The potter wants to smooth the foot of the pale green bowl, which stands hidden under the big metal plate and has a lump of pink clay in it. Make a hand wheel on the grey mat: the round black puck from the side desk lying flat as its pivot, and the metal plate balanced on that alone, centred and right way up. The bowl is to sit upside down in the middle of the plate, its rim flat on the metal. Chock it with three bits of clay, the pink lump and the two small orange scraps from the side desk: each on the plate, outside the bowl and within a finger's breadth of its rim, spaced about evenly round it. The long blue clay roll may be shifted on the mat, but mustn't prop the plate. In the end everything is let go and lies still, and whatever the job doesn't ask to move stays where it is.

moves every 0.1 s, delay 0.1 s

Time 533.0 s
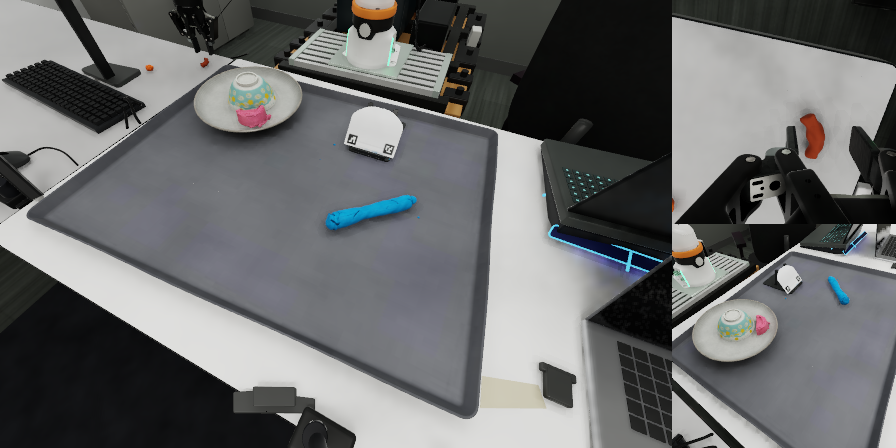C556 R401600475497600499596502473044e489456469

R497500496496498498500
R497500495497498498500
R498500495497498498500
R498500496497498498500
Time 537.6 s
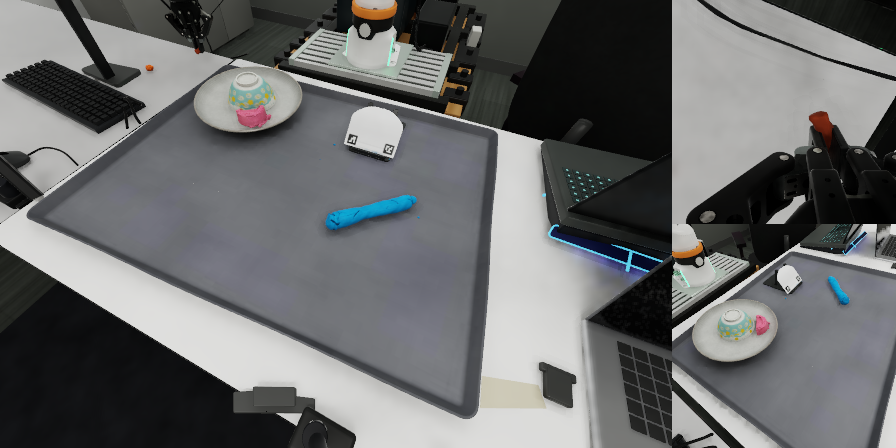C556 R399598473499600492599500489010e488455472

R501488496
R501490497
R501493499
R501497501
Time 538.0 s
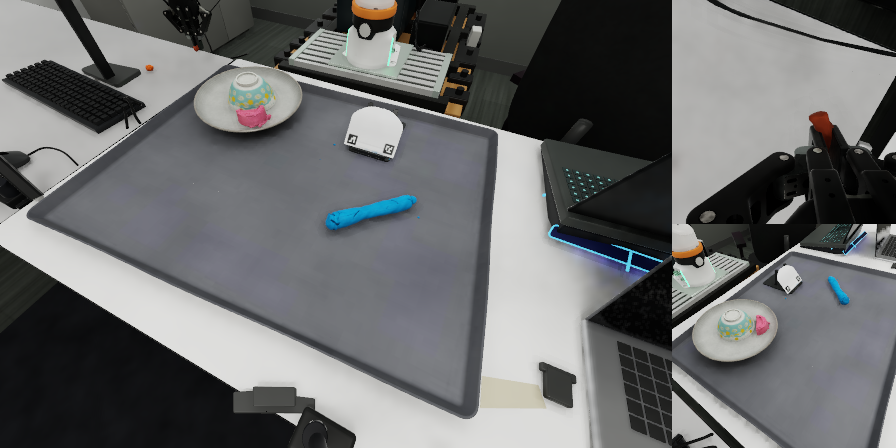C556 R400595472500600493599500488010e490454472

hold
R500502501
R499502500
R498502500
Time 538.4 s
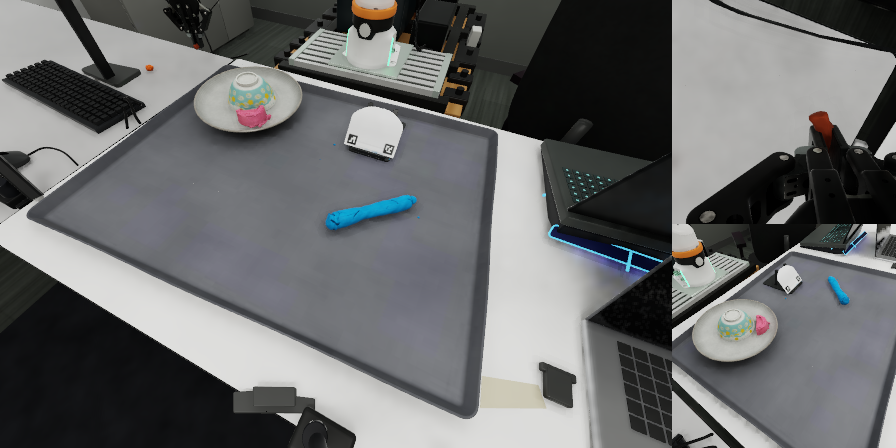C556 R400594472500600493599499487010e491454473

R498502500
R498502500
R498502500
R498502500
R498502500
R510497493501503500491
R523492486501505500491
R534487479501508499491
R532484481501507500491
R535480481500508501491
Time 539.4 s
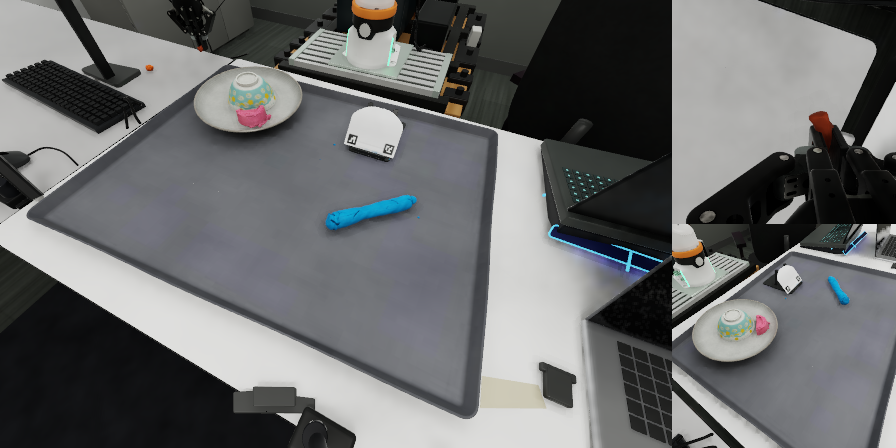C556 R405594468502600495599497483010e494452473

R538479481500509501491
R543479480500510501491
R536482483499508501491
R537482481499509502491
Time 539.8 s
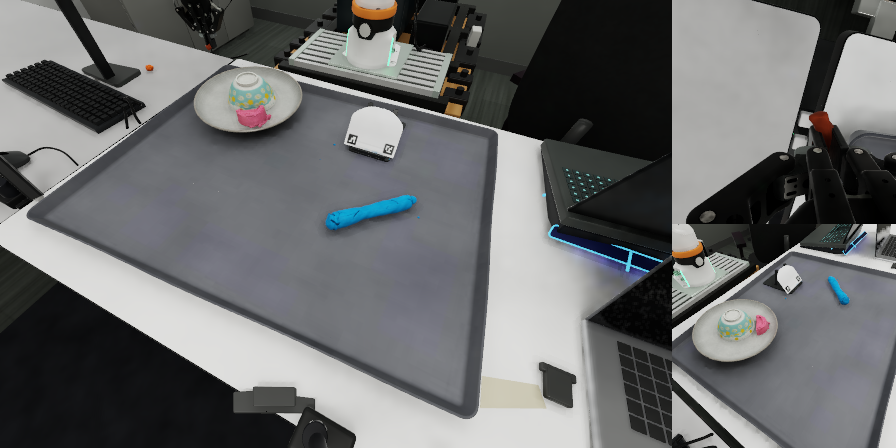C556 R415590462502600497597497475010e502448475

R538483479499510502491
R541482476500510502491
R534485479499508502491
R535485477499508502491
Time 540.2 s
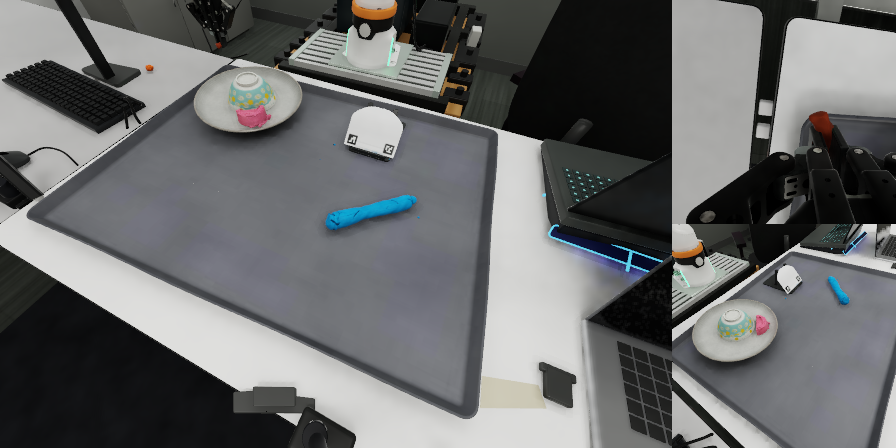C556 R426586455502600498594497466010e512445479

R536485476499509502491
R540485474499510502491
R534487478499508501491
R535487477499509501491
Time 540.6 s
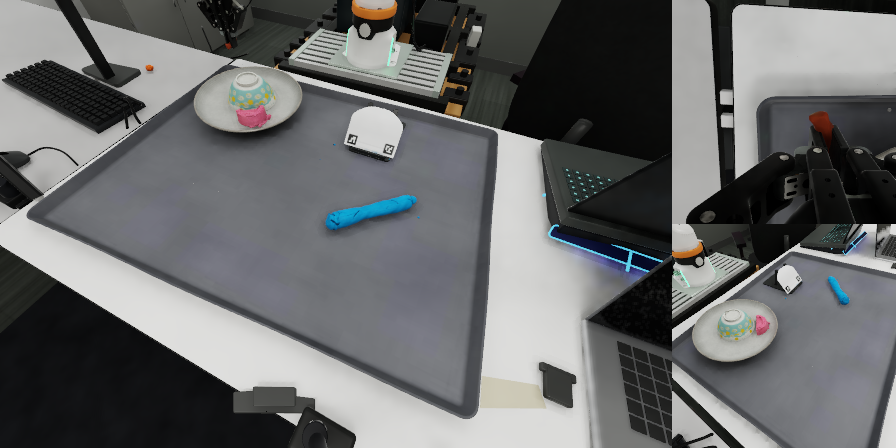C556 R434584449501600498591498459010e519444482

R536487477500509501491
R540487474500510501491
R534488478500508501491
R535491478500509502491
